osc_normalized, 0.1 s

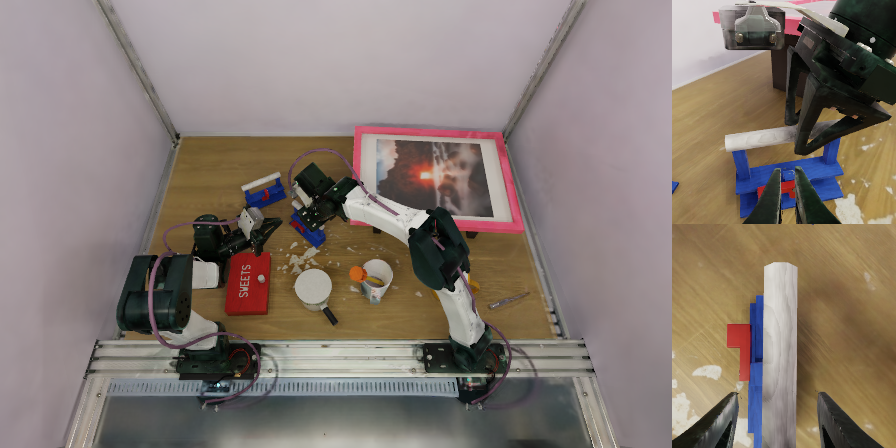R 361 85 92, 34 33 -88, 71 -70 1, 34. L 318 171 130, 57 -81 -13, -82 -57 0, 0. Camera -173 16 950, 51 0 -86, 0 -100 0

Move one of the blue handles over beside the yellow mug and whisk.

[0.002, 0.001, -0.007, 0.000, 0.000, 0.000, 0.24, 0.000, 0.000, 0.000, 0.001, 0.000, 0.005, 1.00]
